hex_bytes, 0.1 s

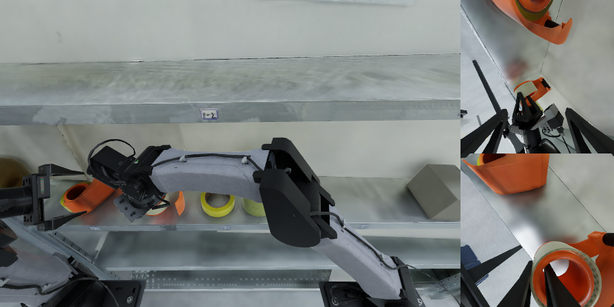R -249 474 298, -39 86 33, 63 -1 78, 19. L -373 399 280, 52 61 60, -13 -64 76, 91. Camera 557, -1 69 72, 100 1 0

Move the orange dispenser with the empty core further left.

7E87FF83580B7FE7F9FFF800800800800800800003
